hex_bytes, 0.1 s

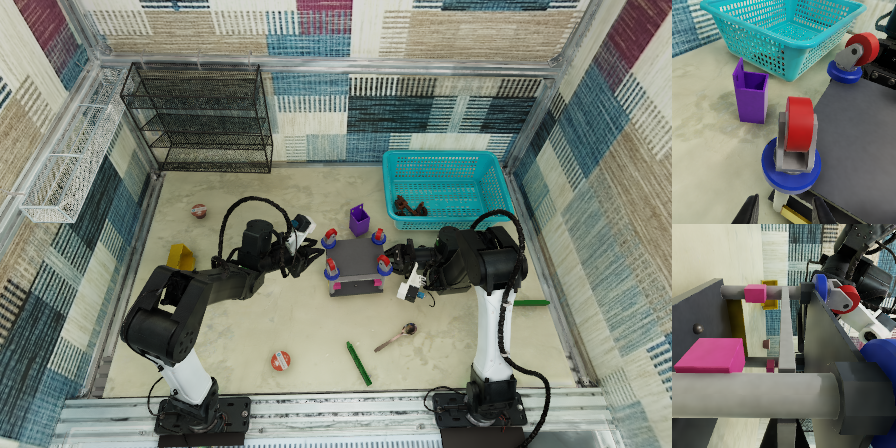R 119 900 515, -100 0 -5, 0 -100 1, 5. L -38 866 531, 78 39 49, 56 -10 -82, 30. Camera 982, 1 82 57, 100 -1 0

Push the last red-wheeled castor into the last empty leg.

800800800800800800FFF8098057FA7FF80780CACA
